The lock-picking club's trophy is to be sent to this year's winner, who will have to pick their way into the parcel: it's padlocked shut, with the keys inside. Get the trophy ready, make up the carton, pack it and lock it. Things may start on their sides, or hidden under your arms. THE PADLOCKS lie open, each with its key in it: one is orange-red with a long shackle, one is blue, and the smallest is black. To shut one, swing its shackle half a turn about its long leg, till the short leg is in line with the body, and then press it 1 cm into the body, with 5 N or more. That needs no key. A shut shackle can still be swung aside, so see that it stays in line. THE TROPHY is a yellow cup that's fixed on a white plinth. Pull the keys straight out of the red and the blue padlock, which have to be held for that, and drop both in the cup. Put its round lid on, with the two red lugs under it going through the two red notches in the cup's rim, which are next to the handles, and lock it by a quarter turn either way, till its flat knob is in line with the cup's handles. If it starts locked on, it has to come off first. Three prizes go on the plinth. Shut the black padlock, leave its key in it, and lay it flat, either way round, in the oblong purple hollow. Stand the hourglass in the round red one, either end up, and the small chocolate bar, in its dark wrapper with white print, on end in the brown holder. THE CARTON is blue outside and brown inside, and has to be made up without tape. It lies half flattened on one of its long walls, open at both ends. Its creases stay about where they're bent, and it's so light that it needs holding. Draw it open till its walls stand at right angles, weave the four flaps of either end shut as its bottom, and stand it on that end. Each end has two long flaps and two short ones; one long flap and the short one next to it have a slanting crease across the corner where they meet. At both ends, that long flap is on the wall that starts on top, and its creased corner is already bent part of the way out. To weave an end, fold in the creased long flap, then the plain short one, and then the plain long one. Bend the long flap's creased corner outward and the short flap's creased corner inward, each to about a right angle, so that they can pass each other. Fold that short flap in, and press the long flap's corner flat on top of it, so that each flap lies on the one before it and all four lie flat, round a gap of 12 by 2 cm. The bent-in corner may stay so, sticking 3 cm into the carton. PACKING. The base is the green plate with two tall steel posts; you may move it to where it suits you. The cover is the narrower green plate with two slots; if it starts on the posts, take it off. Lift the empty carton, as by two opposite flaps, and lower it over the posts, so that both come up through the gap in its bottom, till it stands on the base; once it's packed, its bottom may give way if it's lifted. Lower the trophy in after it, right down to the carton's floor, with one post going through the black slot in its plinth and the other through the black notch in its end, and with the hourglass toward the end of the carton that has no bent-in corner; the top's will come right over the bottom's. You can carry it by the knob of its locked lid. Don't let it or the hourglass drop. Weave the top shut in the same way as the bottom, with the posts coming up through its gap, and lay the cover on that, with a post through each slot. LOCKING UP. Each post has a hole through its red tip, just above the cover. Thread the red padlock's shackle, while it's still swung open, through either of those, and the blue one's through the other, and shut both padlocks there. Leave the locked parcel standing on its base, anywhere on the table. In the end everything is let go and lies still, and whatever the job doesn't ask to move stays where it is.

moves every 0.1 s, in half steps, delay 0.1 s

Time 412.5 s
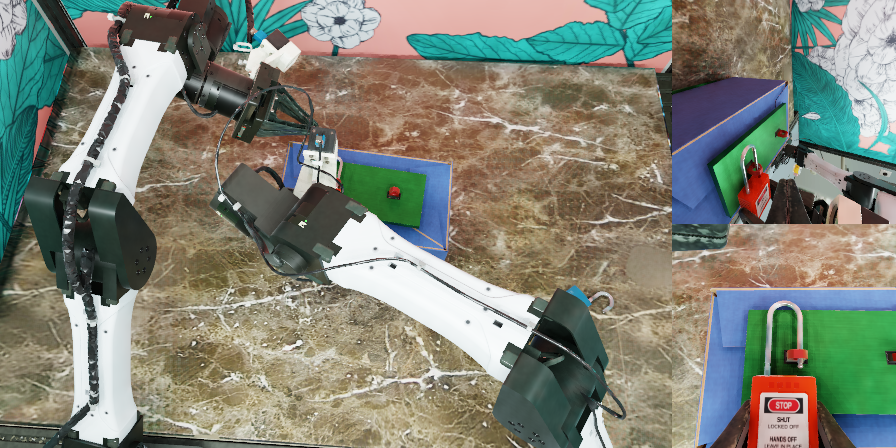C565 R489673337511576564598502481039 L488658357590540482539409490000

L491520513
L491520513498496504500
L491522511496496504500
L491522511496496504500
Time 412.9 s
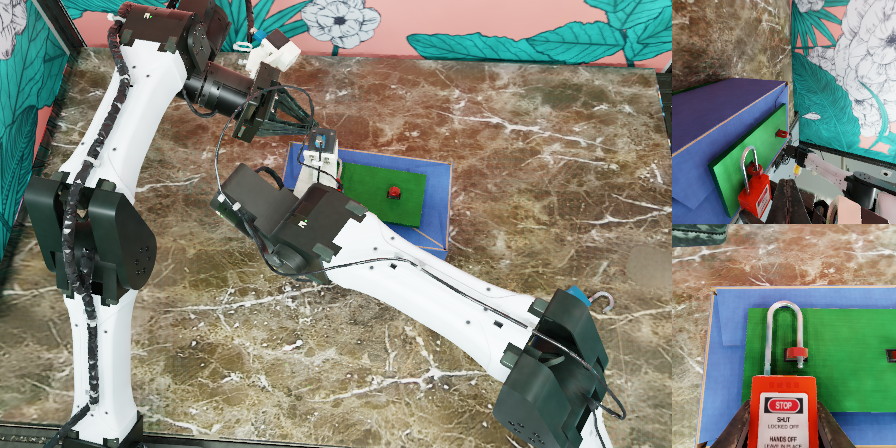C565 R489673336511577563598502481039 L488658357590540482539409489000

L491520511496496504500
L491520511496496504500
L491522511496496504500
L491520511496496504500
L491520511496496504500
R504494496502502498490 L507524510502498504500
R508490493504504496490 L522526506510498503500
R511500485502504494490 L533540508510498503500
R515512483501504492490 L537540508512496505500
R515512489501502492490 L537536514512496503500
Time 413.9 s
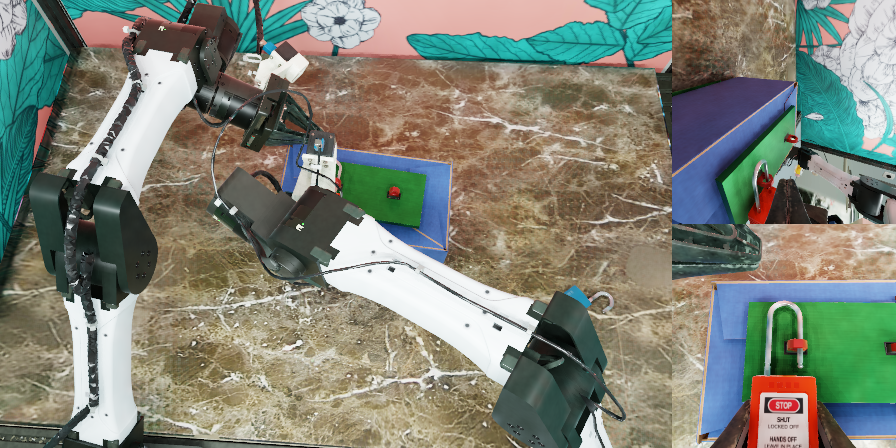C565 R488673335511577563598502480039 L492664356589541481540409490000

R516510493501502492490 L531538516508494503500
R508504501502502496490 L521538513506492504500
R496496504502500502490 L512538505502492506500
R498498504 L502528500502492504500
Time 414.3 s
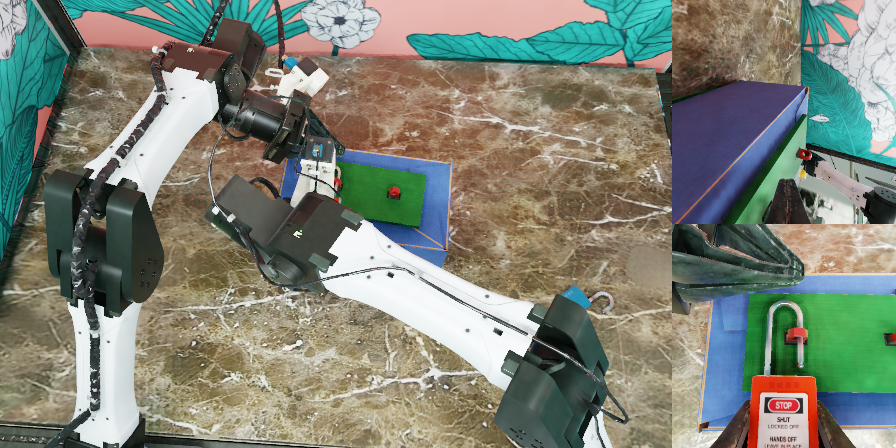C565 R488673333511577562598501481039 L497672355589542481541409490000

R498498504 L496516500504494504500
R498496506 L494506502504494504500
R496496506 L494502502502496504500
R496496506 L494500506502496502500
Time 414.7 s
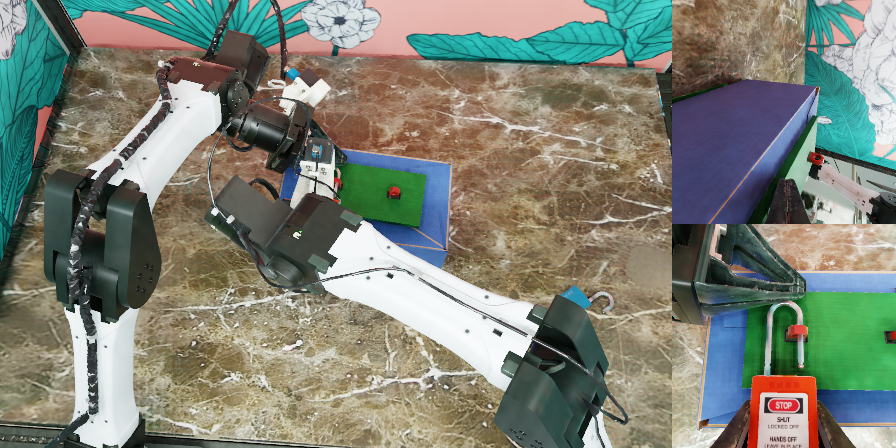C565 R488673332511578562598501481039 L498675354589542482541409491000

R496496506 L495498508500498500500
R496496506 L495498508
R496496506 L495498508
R496496506 L495502508
R496496506 L495504508
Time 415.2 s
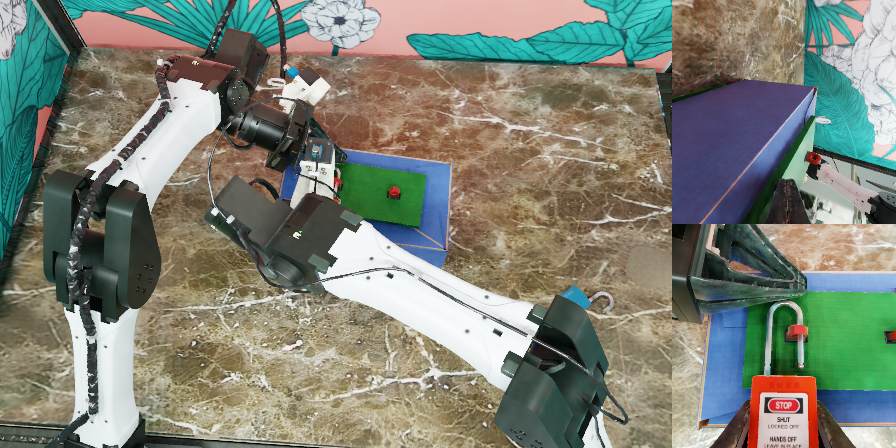C565 R488673332511578562598501481039 L498674354589542482541409491000

R496496506 L495504508
R496496506 L495504508
R496496506 L495506508
R498496506 L495504508
R498496506 L495504508
R498496506 L495506508
R498496506 L495504508
R498496506 L495504508
R498496506 L495504508
R500492506506502500490 L496510502500498500500
R502486506508504497490 L498516494496500500500
R502486506508504497490 L500516494
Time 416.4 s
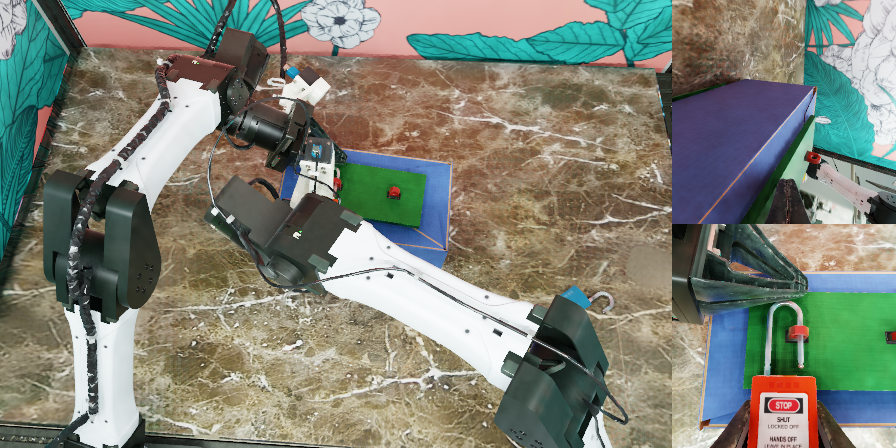C565 R488673333511577562598501481039 L498674354589542482541409491000

R502488504506502498490 L498516494
R500496502504502500490 L498508496496500500500
R498502500502500500490 L498500498498500500500
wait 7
R504510506502502498490 L497506492496498502500
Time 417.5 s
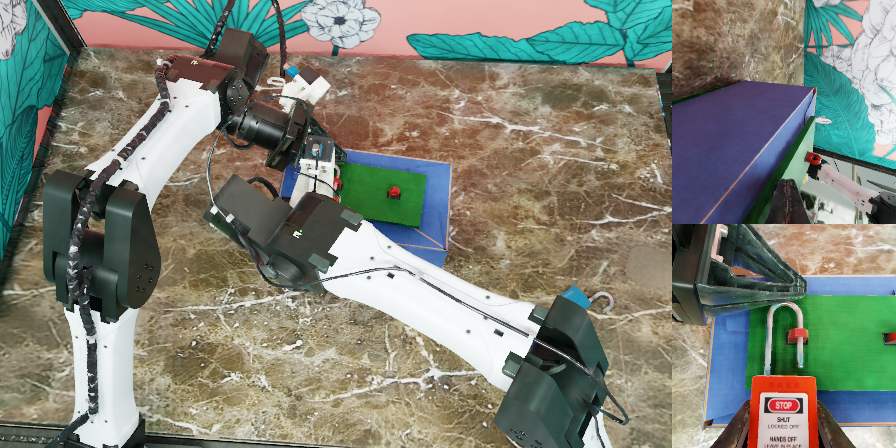C565 R488672333511577563598502481039 L498674354589542482541409490000

R507518508502502494490 L493512484492498505500
R507512514504502496490 L494512476490500505500
R507502520506504498490 L496506470488500503500
R512496531512508497490 L499502462482502503500
